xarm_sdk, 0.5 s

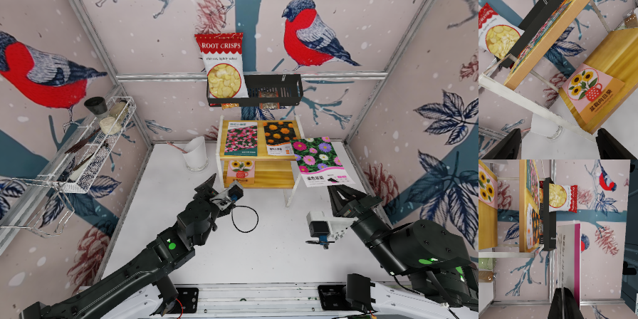R 191 -159 412, 92 38 1, -1 1 100, 3. L 281 117 281, 94 -30 -16, -32 -65 -69, 71. Camera -52 63 796, 65 0 -76, -1 -100 0
right.set_servo_cartesian([191.0, -158.9, 411.8, 89.6, 0.8, 112.6])
right.set_gripper_position(25)
left.set_servo_cartesian([281.3, 117.1, 281.2, -102.9, -45.2, -98.3])
left.set_gripper_position(660)

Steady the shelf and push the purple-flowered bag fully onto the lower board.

right.set_servo_cartesian([173.0, -107.0, 405.9, 88.3, 0.1, 106.7])
right.set_gripper_position(0)
left.set_servo_cartesian([283.2, 126.5, 273.2, -104.5, -62.5, -97.0])
left.set_gripper_position(611)
